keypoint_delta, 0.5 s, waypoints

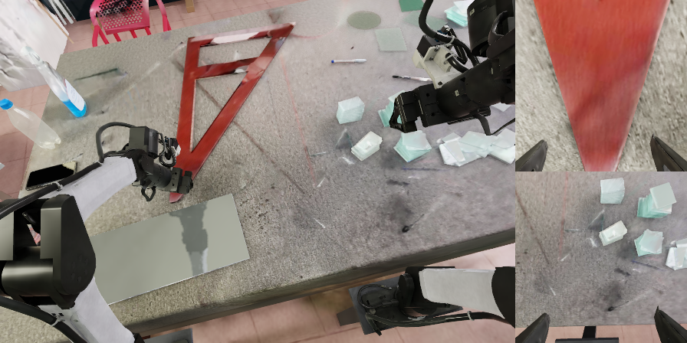R 266 393 349, -9 89 45, 98 0 19, 92. L -304 668 388, 6 94 33, 99 0 -17, 91. Camera 700, -8 85 53, 100 9 0

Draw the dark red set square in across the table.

R500500500 L499516501505499504497499506
